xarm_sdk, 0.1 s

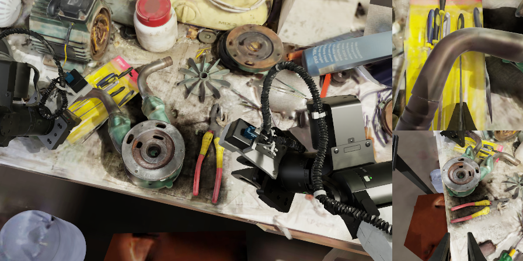R 272 -70 181, 11 70 -70, 98 -18 -2, 21. L 345 277 22, 44 -32 -84, -56 -83 3, 2. Camera 72 -44 806, 37 9 -93, 23 -97 0
right.set_servo_cartesian([272.5, -69.7, 180.9, -178.5, -45.4, 78.7])
right.set_gripper_position(193)
left.set_servo_cartesian([344.5, 276.9, 21.6, 178.0, -32.9, -32.7])
left.set_gripper_position(22)

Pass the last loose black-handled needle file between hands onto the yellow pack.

right.set_servo_cartesian([272.2, -69.8, 180.7, -178.4, -45.3, 78.6])
right.set_gripper_position(196)
left.set_servo_cartesian([352.5, 278.6, 26.4, 179.0, -33.4, -33.1])
left.set_gripper_position(0)
